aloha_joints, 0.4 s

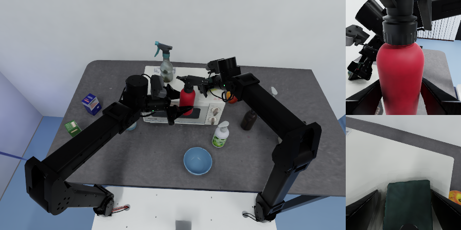R joints 24 105 95 -33 4 2, 484 -109 212, 69 24 -69, 33 -94 0, 74. L joints -30 77 65 -4 44 13, 293 1 314, 25 -95 -19, -97 -25 -1, 48. Camera -125 41 845, 56 1 -83, 3 -100 1
[-0.519, 1.352, 1.138, -0.065, 0.772, 0.229, 0.52, 0.418, 1.825, 1.665, -0.575, 0.063, 0.035, 0.80]

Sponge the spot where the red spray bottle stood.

[-0.519, 1.352, 1.138, -0.065, 0.772, 0.229, 0.06, 0.424, 1.753, 1.507, -0.372, 0.064, 0.025, 0.80]
